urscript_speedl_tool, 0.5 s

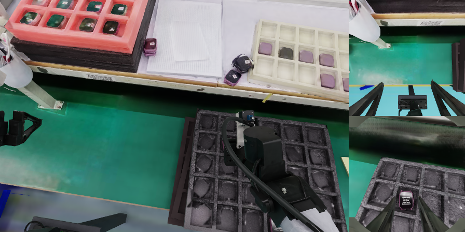R 178 552 162, -4 75 66, 100 0 6, 43. L -350 387 160, 7 88 48, 99 0 -15, 92. Camera 699, 0 92 40, 100 0 0

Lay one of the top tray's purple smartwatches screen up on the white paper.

speedl(in_tool([-0.015, 0.000, 0.018, 0.00, 0.00, 0.00]), a=5) # right
rq_move(136) # right
speedl(in_tool([0.000, 0.000, 0.000, 0.00, 0.00, 0.00]), a=5) # left
rq_move(0) # left
